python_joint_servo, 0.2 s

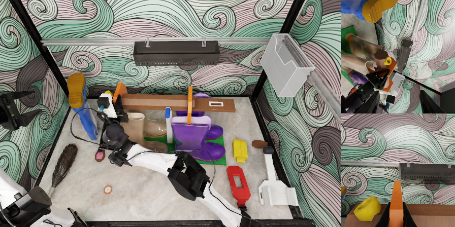R joints 63 138 118 52 63 -32, 399 157 356, 97 -6 25, -7 -100 4, 14. L joints 42 86 123 -89 61 -58, 285 372 457, 82 -43 -37, 44 7 89, 57. Camera -127 -56 888, 64 1 -77, 0 -100 -1
right.servo_j([1.093, 2.403, 2.057, 0.902, 1.095, -0.550])
right.gripper.move(0.014)
left.servo_j([0.740, 1.494, 2.139, -1.556, 1.069, -1.004])
left.gripper.move(0.057)

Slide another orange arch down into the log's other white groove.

right.servo_j([1.092, 2.408, 2.058, 0.886, 1.097, -0.544])
right.gripper.move(0.000)
left.gripper.move(0.058)
